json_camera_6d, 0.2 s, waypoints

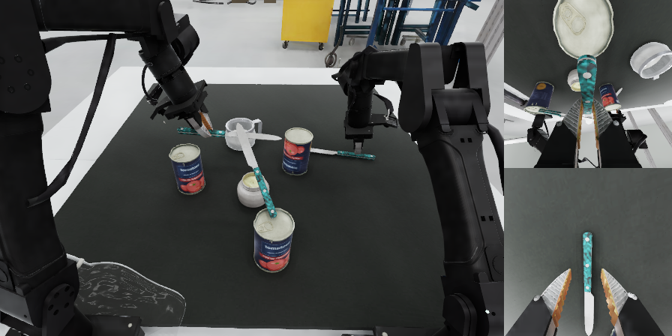R 304 -64 763, 23 68 70, -22 74 -64, 42. L -99 -83 579, 40 68 62, 13 -71 69, 12. Camera 491, 0 -76 -65
{"right": {"position": [0.304, -0.064, 0.763], "rotation": [0.948, 0.007, -0.318, -0.219, 0.737, -0.639], "gripper": 0.042}, "left": {"position": [-0.099, -0.083, 0.579], "rotation": [-0.909, 0.195, 0.368, 0.130, -0.707, 0.695], "gripper": 0.012}}

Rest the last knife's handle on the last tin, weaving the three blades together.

{"right": {"position": [0.307, -0.044, 0.786], "rotation": [0.952, 0.005, -0.306, -0.210, 0.738, -0.642], "gripper": 0.042}, "left": {"position": [-0.099, -0.083, 0.579], "rotation": [-0.910, 0.195, 0.367, 0.129, -0.707, 0.695], "gripper": 0.000}}
